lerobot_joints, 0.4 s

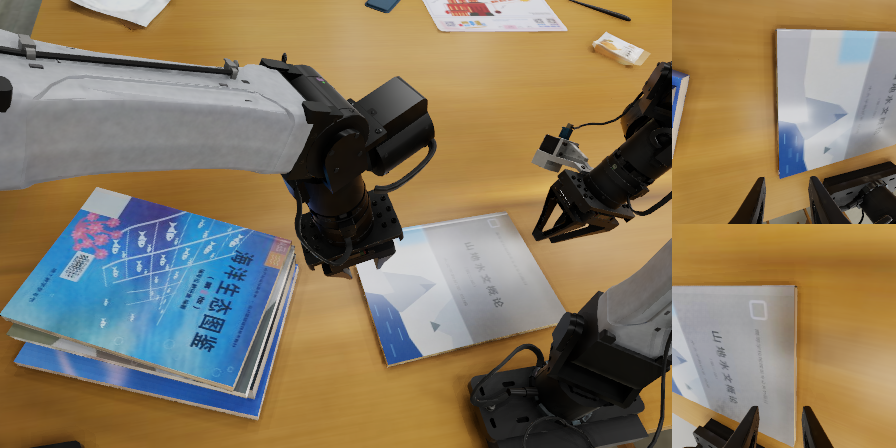R joints -34 97 56 -64 -17 -38, 207 -388 55, -3 38 -92, 2 -92 -38, 33. L joints -65 114 88 -48 8 -70, 166 -101 94, -1 -31 -95, 6 -95 31, 33. Camera -112 28 567, 58 -18 -80, -18 -98 9
{"right_j1.pos": -34.2, "right_j2.pos": 96.5, "right_j3.pos": 55.6, "right_j4.pos": -63.8, "right_j5.pos": -17.2, "right_j6.pos": -38.2, "right_grip.pos": 35, "left_j1.pos": -64.9, "left_j2.pos": 114.0, "left_j3.pos": 88.5, "left_j4.pos": -48.4, "left_j5.pos": 8.3, "left_j6.pos": -70.0, "left_grip.pos": 35}

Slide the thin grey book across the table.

{"right_j1.pos": -38.1, "right_j2.pos": 95.9, "right_j3.pos": 52.3, "right_j4.pos": -63.4, "right_j5.pos": -17.8, "right_j6.pos": -45.2, "right_grip.pos": 34, "left_j1.pos": -65.9, "left_j2.pos": 117.0, "left_j3.pos": 81.7, "left_j4.pos": -36.3, "left_j5.pos": 7.2, "left_j6.pos": -72.4, "left_grip.pos": 34}
